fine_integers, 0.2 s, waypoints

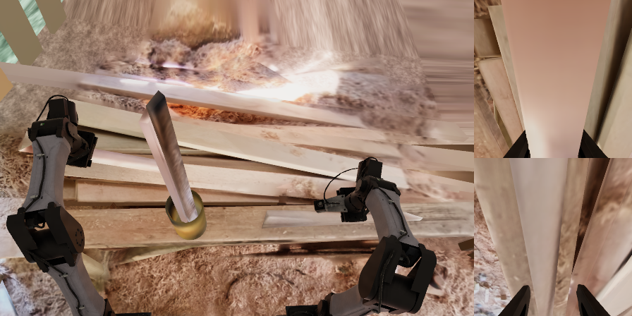R 310 -405 70, 12 -6 -99, 99 1 12, 50. L 478 400 148, 28 8 -96, 95 -16 27, 45. Camera 8 5 979, 48 -7 -88, -4 -100 6
31032,-40493,7046,21200,21376,690,4966,47839,40027,14850,22638,19542,4089,4489

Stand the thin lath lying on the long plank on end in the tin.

31048,-40497,7038,21202,21378,689,4900,46059,41701,22346,22749,17650,6366,0
